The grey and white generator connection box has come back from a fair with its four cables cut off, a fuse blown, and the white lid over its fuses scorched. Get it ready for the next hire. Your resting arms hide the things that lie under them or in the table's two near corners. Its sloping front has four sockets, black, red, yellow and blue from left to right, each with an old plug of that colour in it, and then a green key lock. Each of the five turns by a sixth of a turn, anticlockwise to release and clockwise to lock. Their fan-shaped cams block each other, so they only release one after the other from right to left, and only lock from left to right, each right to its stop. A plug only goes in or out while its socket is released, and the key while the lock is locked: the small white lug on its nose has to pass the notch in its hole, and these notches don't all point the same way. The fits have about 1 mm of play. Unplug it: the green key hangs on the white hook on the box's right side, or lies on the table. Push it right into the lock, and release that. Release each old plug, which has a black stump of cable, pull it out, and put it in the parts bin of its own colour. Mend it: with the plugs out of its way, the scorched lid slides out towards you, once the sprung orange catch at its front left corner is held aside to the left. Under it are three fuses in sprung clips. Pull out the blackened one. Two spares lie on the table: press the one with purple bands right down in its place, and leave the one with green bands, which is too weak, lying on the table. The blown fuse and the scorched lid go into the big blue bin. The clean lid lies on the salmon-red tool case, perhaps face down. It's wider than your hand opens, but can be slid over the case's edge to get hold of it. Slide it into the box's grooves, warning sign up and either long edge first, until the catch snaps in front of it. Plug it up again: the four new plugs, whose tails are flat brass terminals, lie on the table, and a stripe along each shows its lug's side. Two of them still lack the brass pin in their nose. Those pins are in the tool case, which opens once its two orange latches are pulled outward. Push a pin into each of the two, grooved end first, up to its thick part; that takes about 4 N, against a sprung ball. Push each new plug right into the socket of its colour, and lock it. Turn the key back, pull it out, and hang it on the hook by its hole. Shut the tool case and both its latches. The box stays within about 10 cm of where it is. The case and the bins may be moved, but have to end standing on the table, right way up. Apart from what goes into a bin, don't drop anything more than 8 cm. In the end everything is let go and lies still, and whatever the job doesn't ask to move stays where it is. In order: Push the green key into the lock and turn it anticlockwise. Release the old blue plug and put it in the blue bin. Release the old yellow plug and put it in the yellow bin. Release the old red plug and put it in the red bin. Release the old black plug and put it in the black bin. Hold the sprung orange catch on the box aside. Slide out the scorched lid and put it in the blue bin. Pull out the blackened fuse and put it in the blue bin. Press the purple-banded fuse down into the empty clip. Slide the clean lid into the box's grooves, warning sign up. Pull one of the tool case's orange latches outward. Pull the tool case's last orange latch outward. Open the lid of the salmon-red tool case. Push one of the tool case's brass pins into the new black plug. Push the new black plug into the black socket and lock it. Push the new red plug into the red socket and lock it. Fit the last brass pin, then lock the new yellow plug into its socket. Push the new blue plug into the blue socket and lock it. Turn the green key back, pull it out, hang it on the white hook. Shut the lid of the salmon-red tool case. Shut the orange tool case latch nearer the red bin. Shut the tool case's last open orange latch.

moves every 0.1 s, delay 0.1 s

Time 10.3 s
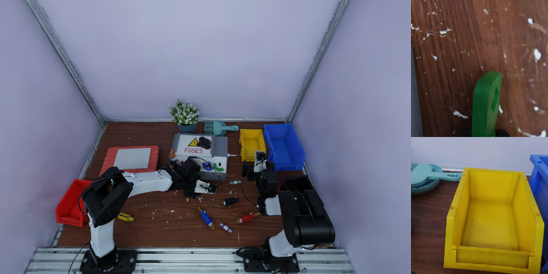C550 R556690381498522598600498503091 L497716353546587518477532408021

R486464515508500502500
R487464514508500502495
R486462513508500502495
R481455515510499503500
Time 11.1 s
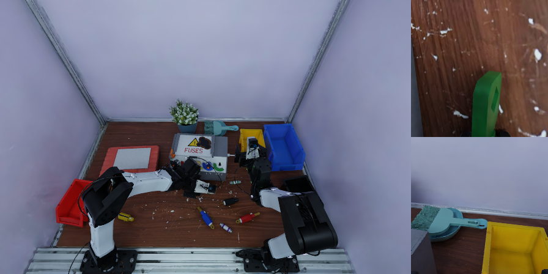C550 R545672390492507599600498508086 L497716353546587518478532408021

R484457505509499504500
R486458504508500504500
R486458502508500504500
R481451501509499505500
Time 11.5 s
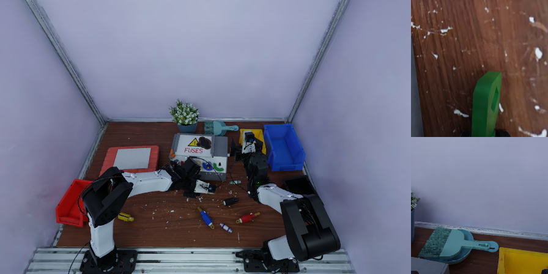C550 R539661391490500599599499510086 L497716353546587519478532408021

R486457500508499504500
R487456499508499505495
R487456498507499505494
R482450497508498506500
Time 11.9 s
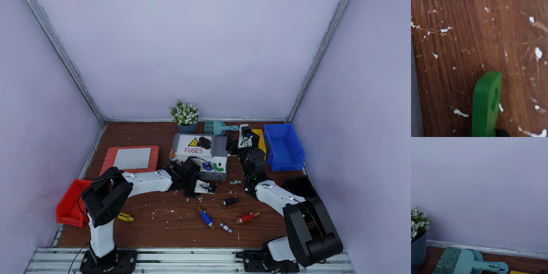C550 R534650392487493599599501513083 L497716353546587519478532408021

R486456497508499505500
R488456494508499505500
R489456492507499506500
R486449489508499507500
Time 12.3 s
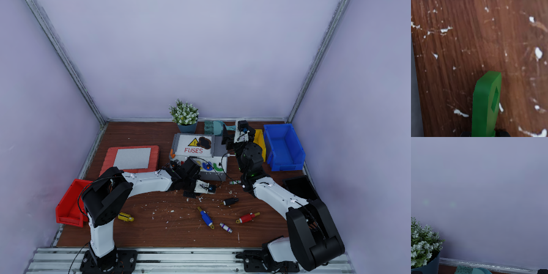C550 R528640392485486598599503516081 L497716353546587519478532408021

R490453490508499506500
R491454488507499506500
R492456488506499506500
R488450485507498507500
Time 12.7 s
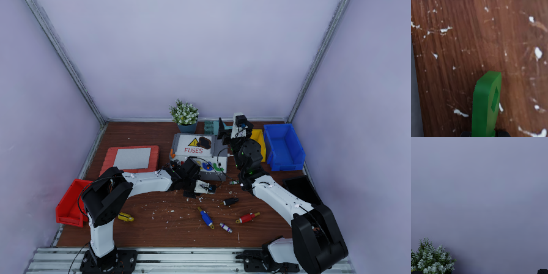C550 R523629389483479596598506518081 L497716353546587519478532408021

R492457487507499507500
R494456485507499507500
R494457484506499507500
R491449481507498508500
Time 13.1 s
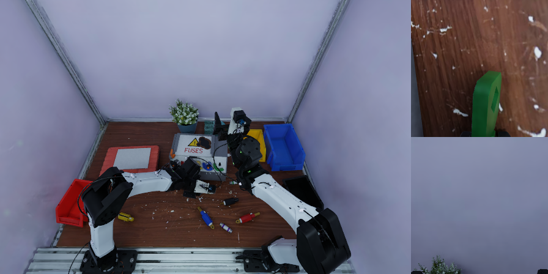C550 R519618386482472594597509521081 L497716353546587519478532408021

R495455483506498507500
R498456481506498507494
R499458480505498507494
R497453476506497508500
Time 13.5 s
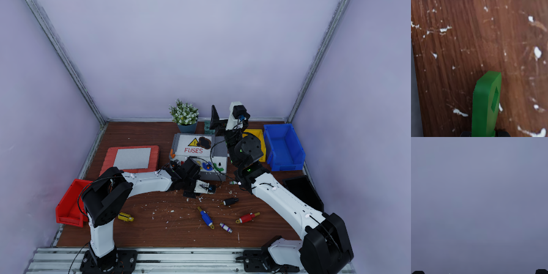C550 R516607382481466592596513525077 L497716353546587519478532408021

R499459480505498508500
R501459478505498508500
R501459477504498508500
R500455474505497508500
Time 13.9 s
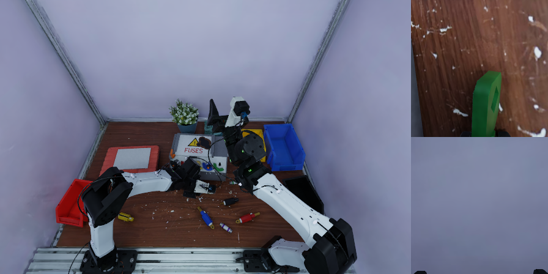C550 R514596376481460589594517528075 L497716353546587519478532408021

R502461478504498507500
R506461476504498508500
R506462475503498508500
R506458472504497509500
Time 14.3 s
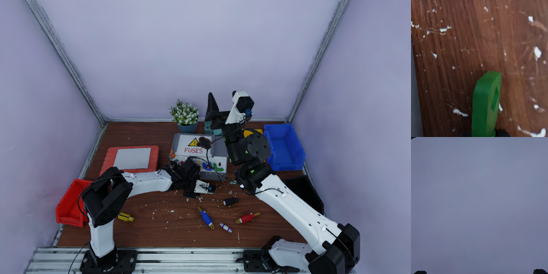C550 R513585370481454587592522532075 L497716353546587519478532408021

R507464476504498508500
R511465475503498508495
R512466474503497508495
R512461470503496509500
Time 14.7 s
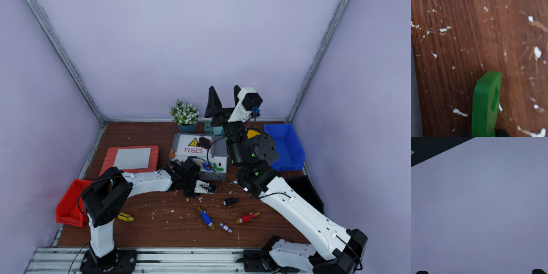C550 R513575363482449584589527536072 L497716353546587519478532408021

R512467475503497508500
R513467474502497508500
R514469475501497508500
R514466471502496508500
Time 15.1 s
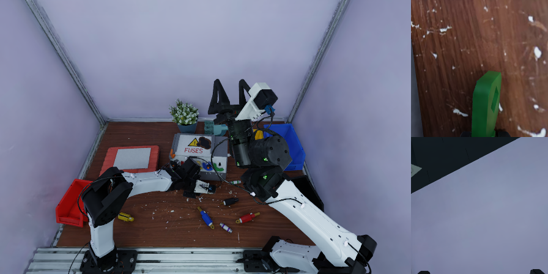C550 R515565355483444581586532540071 L497716353546587519478532408021

R514472476501497507500
R515476472499496507500
R513479469497494506500
R512481467496493506500
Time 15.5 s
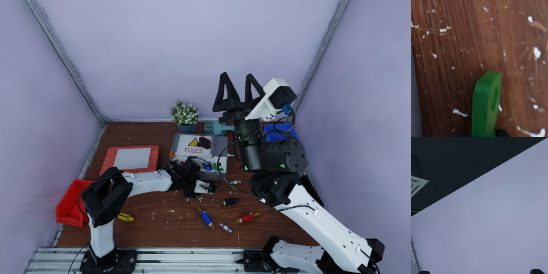C550 R518556346484441579581538545071 L497716353546587518478531408021

R500496477493494501495
R486514489490496495495
R471530500487497489500
R476526504490499490500
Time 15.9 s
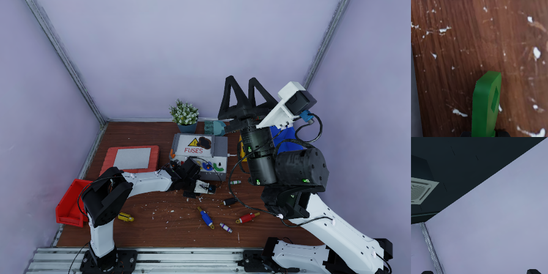C550 R518553337479443580574544551066 L497716353546587518478531408021

R474531507490501487500
R471536509491501486500
R465541509490500484500
R472534508492500486500
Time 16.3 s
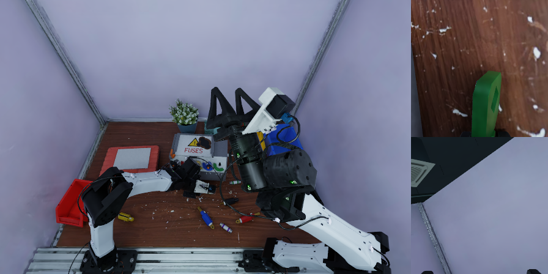C550 R510561338474452584577543548066 L497716353546587518478531408021

R474534505493500486500
R473538503493500485500
R473540501493500485500
R479531501495500488500
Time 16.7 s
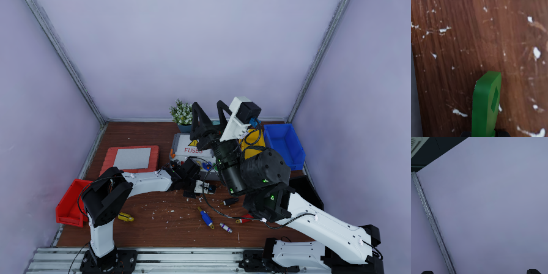C550 R501572340467463587581536546066 L497716353546587518478531408021

R479534501495501487500
R478537499495500485500
R475542497495500484500
R480534498496500486500
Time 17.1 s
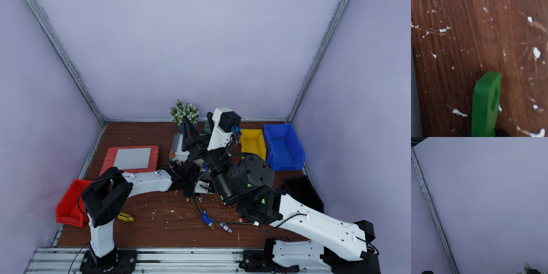C550 R494582340463472588584530545066 L497716353546587518478531408021

R481536498496501486500
R481537497496501485500
R479542495496500484500
R482535497497500486500
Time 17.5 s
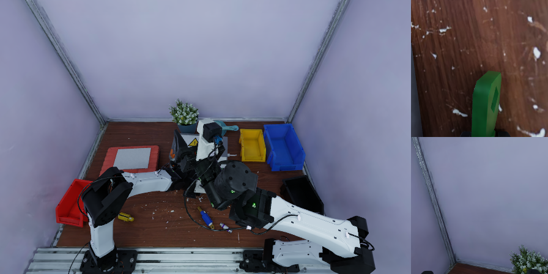C550 R488592339459481589587522545066 L497716353546587518478531408021

R485537495497500485500
R486538492497500484500
R485544489497500482500
R489536493498501485500
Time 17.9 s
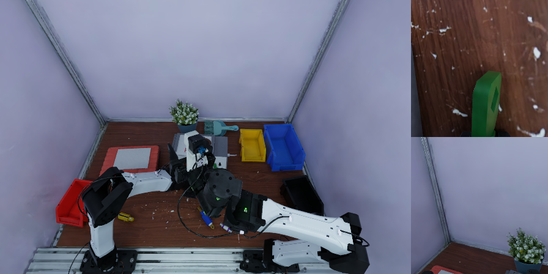C550 R482603337455490589588512546066 L497716353546587518478531408021

R490538493499501485500
R491539492499501484500
R489544489499500482500
R492533492499501485500
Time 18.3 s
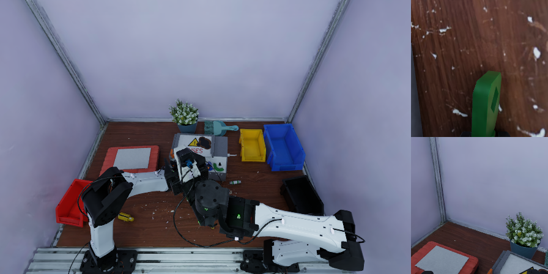C550 R478615334454498589589501546066 L497716353546587518478531408021

R494535491500501485500
R495537490500501484500
R495545487501500482500
R497534491501501485500
